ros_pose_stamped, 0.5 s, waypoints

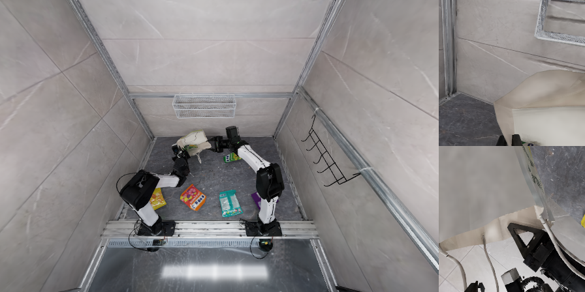R 427 15 265, 24 90 -35, -76 -5 -65, 43. L 435 216 225, 93 36 7, 35 -93 15, 3. Camera -118 -56 906, 64 0 -77, 0 -100 0
right_pose: {position: {x: 0.4268, y: 0.0149, z: 0.2649}, orientation: {x: -0.709, y: 0.416, z: 0.153, w: 0.548}}
right_gripper: {position: 0.0431}
left_pose: {position: {x: 0.4354, y: 0.2160, z: 0.2254}, orientation: {x: -0.660, y: -0.175, z: -0.726, w: 0.080}}
left_gripper: {position: 0.0029}

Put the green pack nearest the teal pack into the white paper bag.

right_pose: {position: {x: 0.4120, y: -0.0019, z: 0.2761}, orientation: {x: -0.714, y: 0.406, z: 0.156, w: 0.549}}
right_gripper: {position: 0.0441}
left_pose: {position: {x: 0.4350, y: 0.2135, z: 0.2261}, orientation: {x: -0.660, y: -0.174, z: -0.727, w: 0.077}}
left_gripper: {position: 0.0000}
